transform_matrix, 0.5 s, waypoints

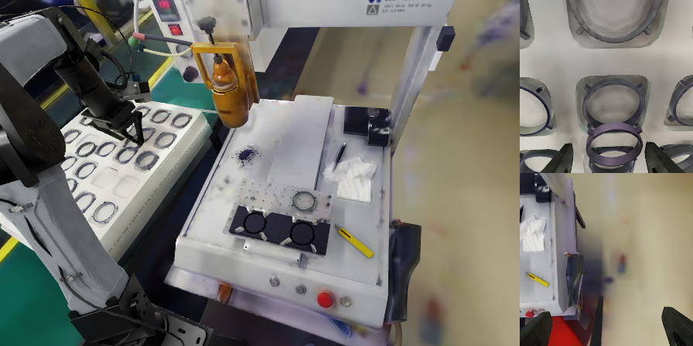R 274 -294 320, 48 0 -88, 2 -100 0, 92. L 332 472 133, -4 -4 -100, -9 -99 5, 60. Camera 58 -17 522, 51 31 -80, 32 -93 -15
right matrix: 0.878 0.016 0.478 0.274 0.016 -1.000 0.005 -0.294 0.478 0.004 -0.878 0.320; gripper: 0.092
left matrix: 0.995 -0.093 -0.039 0.332 -0.094 -0.995 -0.043 0.472 -0.035 0.046 -0.998 0.133; gripper: 0.060

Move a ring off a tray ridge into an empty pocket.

right matrix: 0.878 0.016 0.478 0.274 0.016 -1.000 0.004 -0.294 0.478 0.004 -0.878 0.321
left matrix: 0.996 -0.085 -0.021 0.331 -0.085 -0.996 -0.009 0.470 -0.020 0.011 -1.000 0.146; gripper: 0.061
